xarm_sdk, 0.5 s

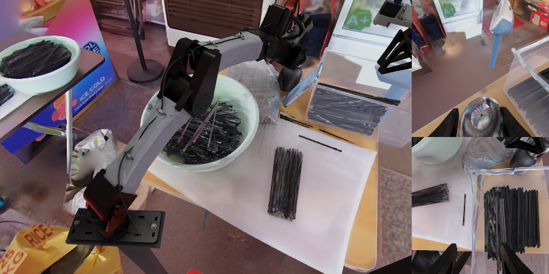R 333 -214 221, 8 54 -84, 90 -40 -18, 50. L 532 -75 114, 52 -68 -51, -79 -61 2, 50. Camera -185 172 574, 63 5 -78, 5 -100 -3
right.set_servo_cartesian([332.6, -214.2, 221.1, -168.1, -31.1, 59.7])
right.set_gripper_position(465)
left.set_servo_cartesian([531.6, -74.8, 113.8, 177.2, -59.0, -49.7])
left.set_gripper_position(460)

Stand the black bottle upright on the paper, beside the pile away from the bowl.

right.set_servo_cartesian([332.8, -214.0, 221.0, -168.1, -31.1, 59.8])
right.set_gripper_position(464)
left.set_servo_cartesian([529.1, -76.5, 161.9, 178.5, -63.2, -50.9])
left.set_gripper_position(70)
